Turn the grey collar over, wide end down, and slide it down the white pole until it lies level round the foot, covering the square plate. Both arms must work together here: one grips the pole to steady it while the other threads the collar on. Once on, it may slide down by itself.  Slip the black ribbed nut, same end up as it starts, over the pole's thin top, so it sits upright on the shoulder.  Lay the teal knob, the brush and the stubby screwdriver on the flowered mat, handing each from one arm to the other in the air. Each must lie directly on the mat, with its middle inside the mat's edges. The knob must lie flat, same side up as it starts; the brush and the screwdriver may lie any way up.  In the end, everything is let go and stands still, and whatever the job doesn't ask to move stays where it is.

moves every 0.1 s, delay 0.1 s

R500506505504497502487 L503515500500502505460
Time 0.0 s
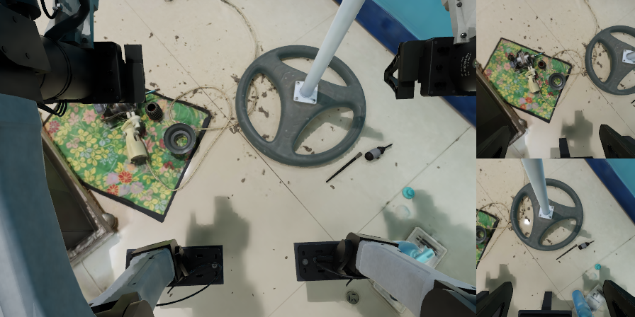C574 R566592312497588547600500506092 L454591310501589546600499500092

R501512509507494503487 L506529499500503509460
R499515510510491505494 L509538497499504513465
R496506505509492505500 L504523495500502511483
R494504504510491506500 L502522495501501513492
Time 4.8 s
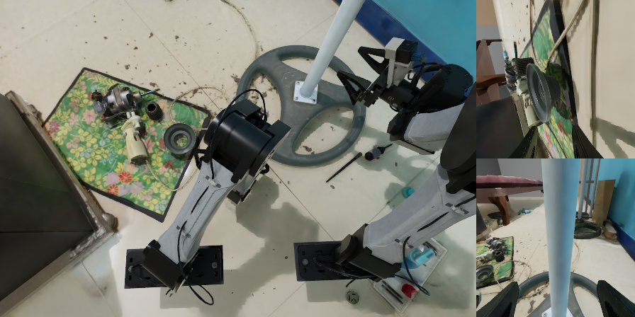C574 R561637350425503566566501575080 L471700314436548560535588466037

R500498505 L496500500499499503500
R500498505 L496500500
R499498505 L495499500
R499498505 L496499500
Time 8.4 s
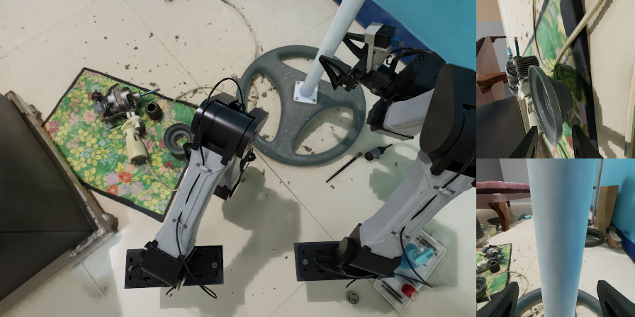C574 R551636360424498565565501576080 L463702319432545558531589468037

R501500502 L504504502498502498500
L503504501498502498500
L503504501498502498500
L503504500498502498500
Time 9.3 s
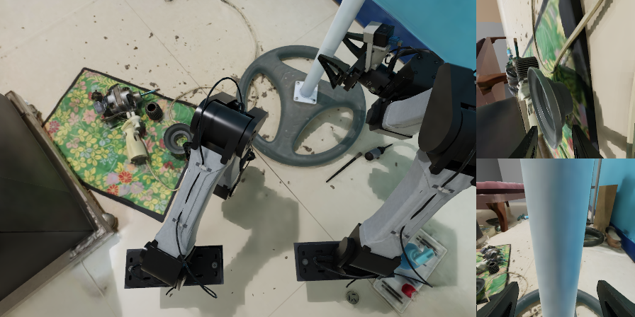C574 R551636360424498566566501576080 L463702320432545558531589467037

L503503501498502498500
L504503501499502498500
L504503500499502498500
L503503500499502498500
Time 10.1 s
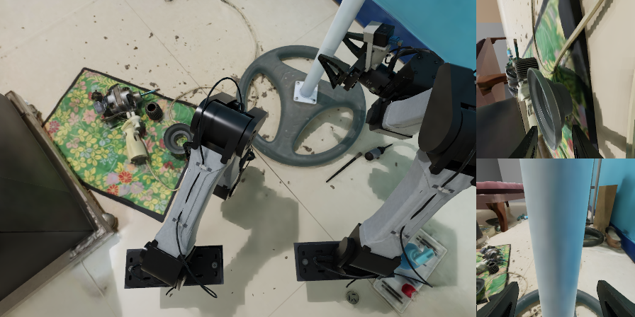C574 R551636360425498566566501576080 L463702320432545559531589467037

L503503500498501498500
L503503500499501497500
L504502501499501497500
L504502501500501497500
L504501501500501497500
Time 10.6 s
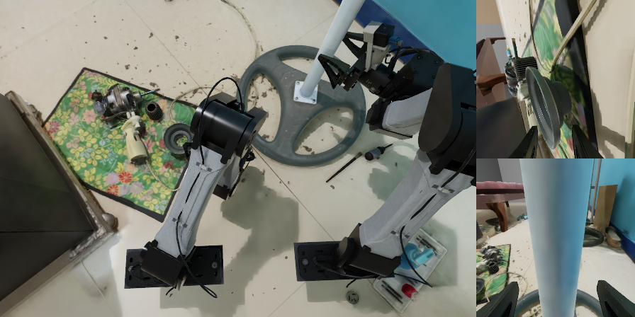C574 R551636360425498566566501576080 L463702319432545558530589466037

L504501502500501497500
L504501502500501497500
L504501502500501497500
L504501502500501497500
L504501502500501497500
L504501502501501497500
L504500502501501497500
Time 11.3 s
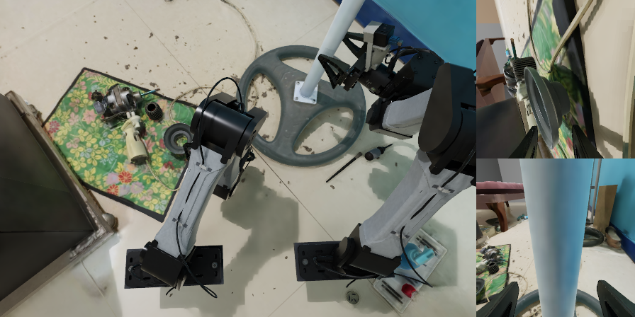C574 R551636360425498566566501576080 L463703319433546558530589465037

L503500501
L502499501
L502499501
L502498502
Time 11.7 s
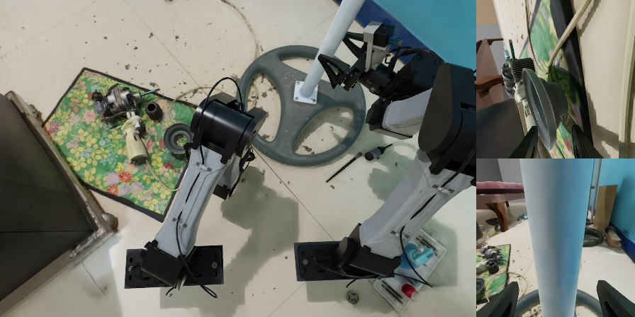C574 R551636360425498566566501576080 L463703319433547558531588465037

R500500500501500500494 L502498502501500499494
R499500500501500500494 L502498502501500499494
R500501500500500501488 L502498501501500499488
R500503500499500501488 L502498502501501499488
R500504500498500501488 L502498502501501499488
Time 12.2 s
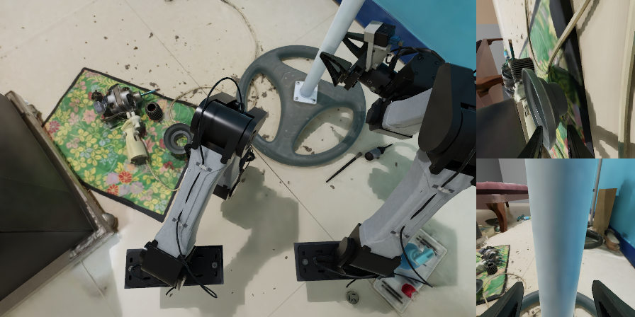C574 R551635360424497565566499576068 L463703319433547558531588465024

R500504501498500501488 L502498502501501499489
R500504500498500501488 L501498501501501499490
R500504500498500501488 L501498501501500500493
R500504500498500500488 L501499501500500500495
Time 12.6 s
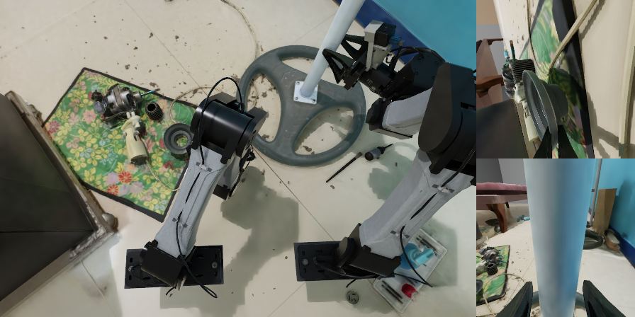C574 R552635360424497565566500576050 L464703320434547559532588466006

R500504500498500500488 L501499500500500500495
R500504500499500500488 L501498500
R500502500500500500488 L501498501
R501503501500501500488 L501498501501500500504
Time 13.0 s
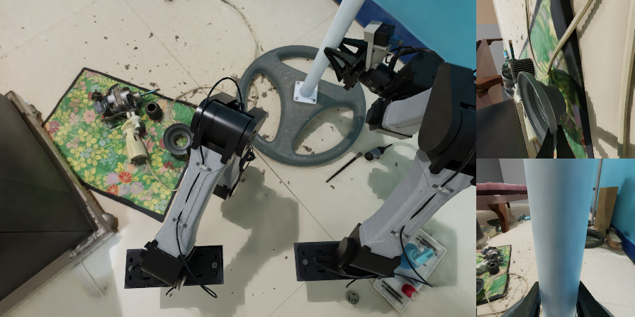C574 R551636360424497565565501576035 L464703319434547558532588465005

R501503501500501500494 L501498501
R501503501500501500494 L501498501
R501503501500501500494 L501498501
R501503501500501500504 L501498501
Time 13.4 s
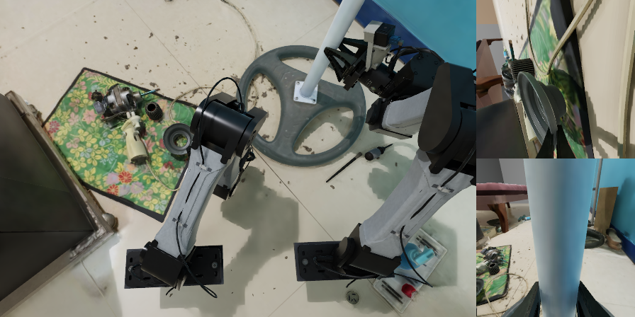C574 R551636360424497565565501576035 L464703319434547558532588465005

R500503501 L501498501
R500503501 L501498501
R501503501 L501498501
R501503501 L501498501
R501503501 L500498501
R501503501 L500498501
R501503501 L500498501
R501503501 L500498501
R501502501 L500498501
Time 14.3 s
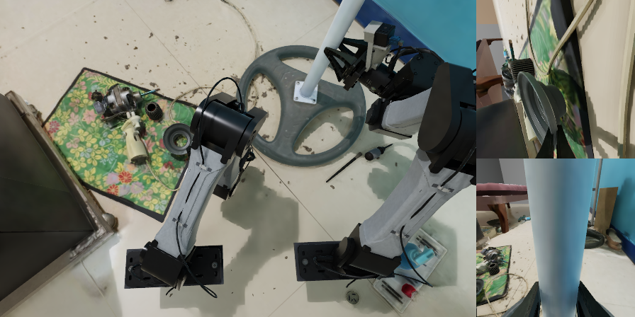C574 R551636360424497565565501576035 L464703319434547558532588465005

R501502501 L500498501
R501503501 L500498501
R501502501 L500498501
R501503501 L500498501
R501502501 L500498500
R501502501 L501480501500501499500
R501503501 L502461501
R501502501 L507449504502500494500
R501502501 L510450506503500489500
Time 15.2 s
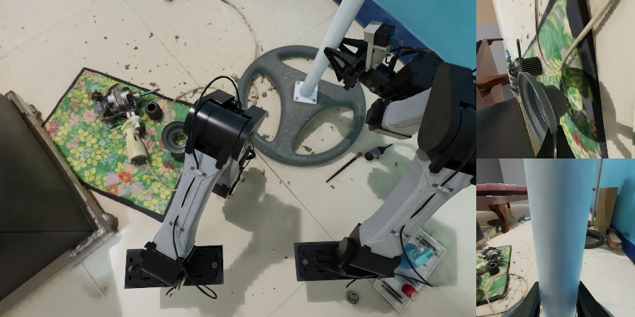C574 R551636360424497565565501576035 L464696319434548558532588464005

R501502501 L514458505503500482500
R501502501 L518464505502500476500
R501502501 L522468505502500472500
R500502501 L523470507503500470500
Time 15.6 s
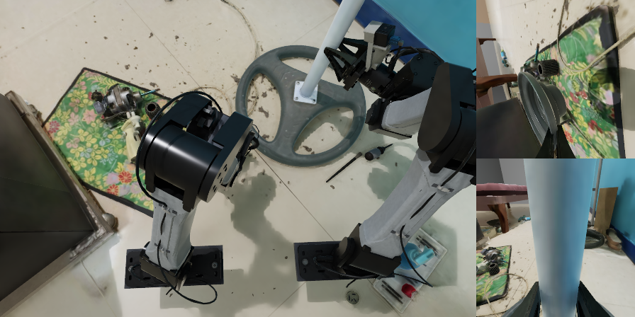C574 R551636360424497565565501576035 L467680320441556557544582465005

R500502501 L523472506502500469500
R501502501 L524473505501500469500
R501502501 L526470507502500469500
R501502501 L529467511503500468500
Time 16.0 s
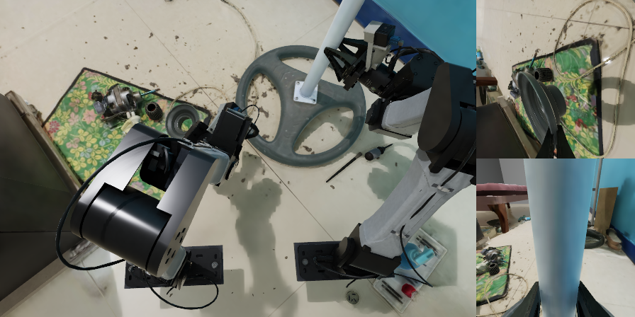C574 R551636360424497565565501576035 L472670320457570557565568466005

R501502501 L530465513503500467500
R501502501 L530464513503500467500
R501502501 L530464512503501468500
R501502501 L531463511502501468500
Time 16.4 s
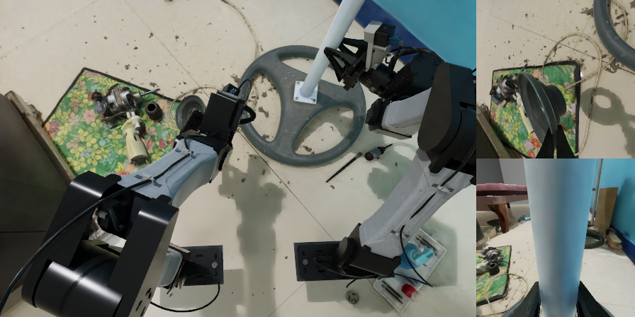C574 R551636360424497565565501576035 L479658323480579558585544469005

R501502501 L531461510502502468500
R501502501 L531459510502502468500
R501502501 L531458510503502468500
R501502500 L531458510502502468500
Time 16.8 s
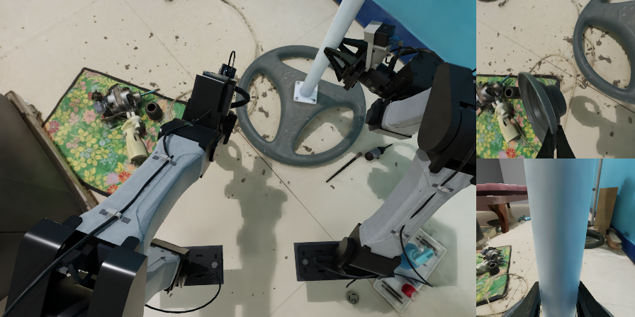C574 R551636360424497565565501576035 L485648324499581558593522471005

L531458508502502468500
R500502500 L531456507502503468500
R500502500 L531455507502503468500
R500502500 L530453506501503468500
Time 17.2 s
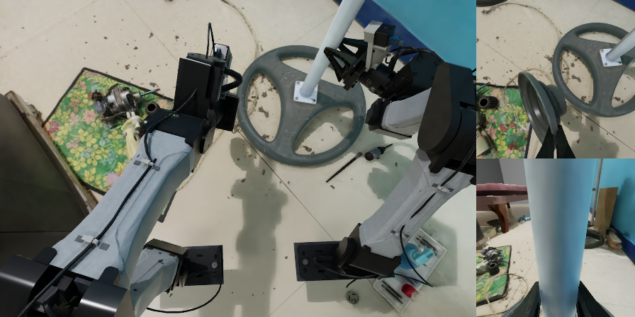C574 R551636360424497565565501576035 L492637327521577560596495473005

R500502500 L530453505501503468500
L529452505501503468500
R501502500 L529451504502503468500
R501502500 L529449505502503468500
